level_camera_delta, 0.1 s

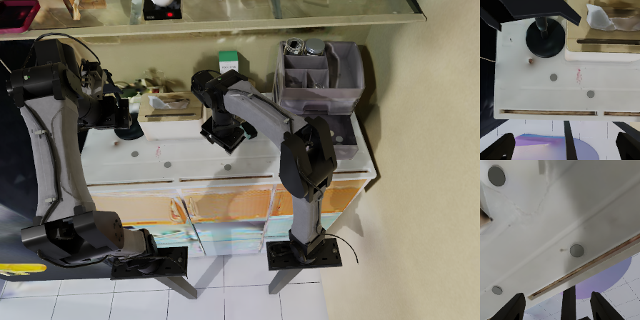R -49 675 463, -7 100 6, 80 9 -59, 61. L -317 529 433, -1 90 45, 100 -3 8, 92. Camera 779, 0 85 52, 100 0 0

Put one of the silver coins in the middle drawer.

R511527490492503492499 L500500500
